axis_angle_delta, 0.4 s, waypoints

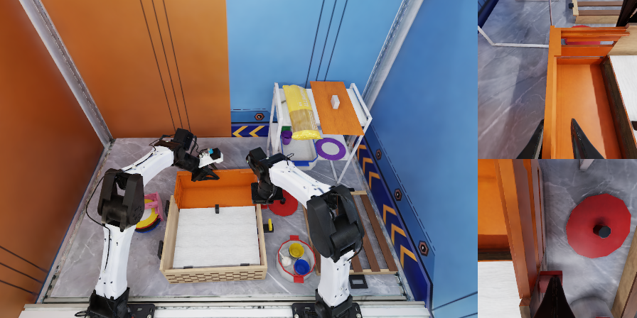R 347 -142 94, 14 -1 -99, 3 -100 1, 0. L 465 39 102, 5 -76 -65, -100 -4 -3, 29. Camera -140 -52 891, 65 0 -76, -1 -100 -1

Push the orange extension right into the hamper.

right position: -1.0 0.1 -1.4; rotation: -0.15 0.98 0.14 3.6
left position: -0.8 -0.2 -0.1; rotation: 0.00 0.97 -0.23 2.1; gripper: 2.8
